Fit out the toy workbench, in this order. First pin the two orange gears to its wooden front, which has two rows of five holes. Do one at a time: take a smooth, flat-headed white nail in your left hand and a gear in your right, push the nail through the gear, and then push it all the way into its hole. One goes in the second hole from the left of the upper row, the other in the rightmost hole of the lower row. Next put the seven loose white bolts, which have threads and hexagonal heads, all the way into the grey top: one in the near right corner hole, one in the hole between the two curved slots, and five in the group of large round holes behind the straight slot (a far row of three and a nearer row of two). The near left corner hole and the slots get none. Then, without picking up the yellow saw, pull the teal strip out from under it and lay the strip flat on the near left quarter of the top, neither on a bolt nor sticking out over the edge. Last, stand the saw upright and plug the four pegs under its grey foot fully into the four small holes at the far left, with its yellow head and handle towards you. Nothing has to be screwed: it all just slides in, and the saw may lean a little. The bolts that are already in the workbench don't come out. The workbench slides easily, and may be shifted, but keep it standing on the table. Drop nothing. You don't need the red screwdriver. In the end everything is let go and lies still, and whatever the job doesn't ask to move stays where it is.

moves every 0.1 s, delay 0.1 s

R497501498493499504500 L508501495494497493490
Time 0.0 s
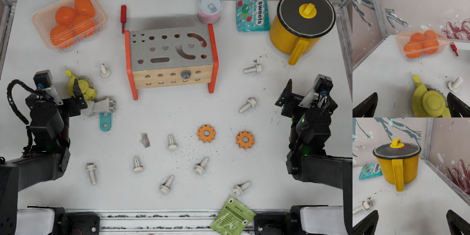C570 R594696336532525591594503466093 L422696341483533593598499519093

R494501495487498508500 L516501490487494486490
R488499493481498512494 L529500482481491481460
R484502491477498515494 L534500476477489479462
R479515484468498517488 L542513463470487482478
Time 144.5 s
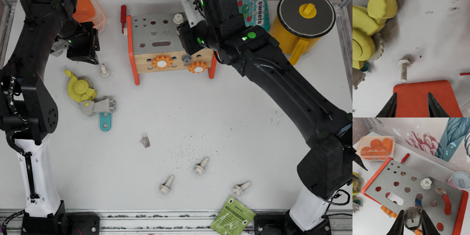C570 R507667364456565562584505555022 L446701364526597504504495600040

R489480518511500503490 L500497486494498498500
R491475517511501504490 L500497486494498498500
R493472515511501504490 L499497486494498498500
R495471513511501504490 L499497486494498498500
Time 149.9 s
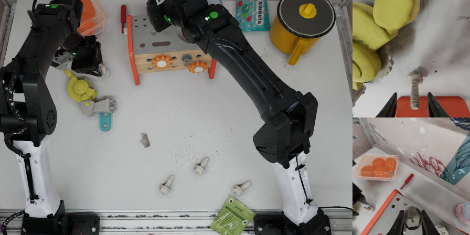C570 R488665381453558567582501557022 L447711360527596499500501600040

R497511504 L506508504
R498505503 L506508503
R499500503 L505508502
R499497502 L505508502
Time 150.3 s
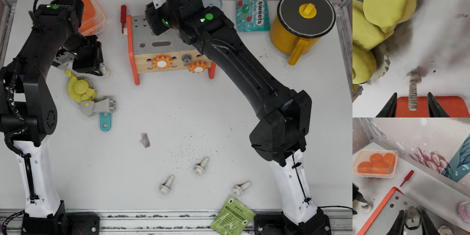C570 R488668381454560566582501557022 L447711361527596500500500600040

R499497502 L506508502
R499497502 L505508501
R499497502 L505508501
R499497502 L505508501
R499497502 L505508501
R499497502 L505507502
R499497502 L505507501
R499498502 L504506501
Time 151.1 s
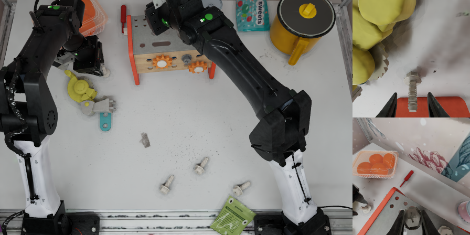C570 R488668381455559567583501556022 L447712361527596500500500600040

R499499501 L504506501
L504506501
L503506501
L503506501
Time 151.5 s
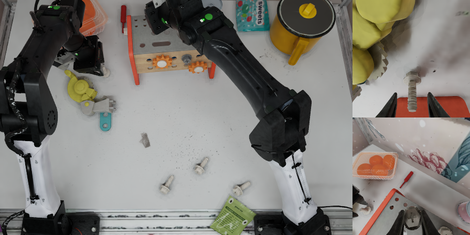C570 R488667382454558567583501555022 L447712361527596500500500600040

L503506501
L503506501
L503506501
L503506501
L502506500
L501506500
L500506499
